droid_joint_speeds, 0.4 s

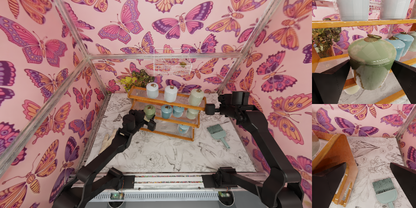R joints 1 70 73 -44 -1 -1, 353 -296 279, 76 3 -65, 4 -100 -1, 86. L joints -25 67 36 18 8 2, 343 117 228, 81 -54 -22, -55 -83 0, 72. Camera -48 69 800, 63 0 -77, -1 -100 -1

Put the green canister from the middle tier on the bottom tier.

[0.00, 0.00, 0.00, 0.00, 0.00, 0.00, 0.00, -0.13, -0.81, -0.43, -0.37, -0.13, -0.03, 0.33]
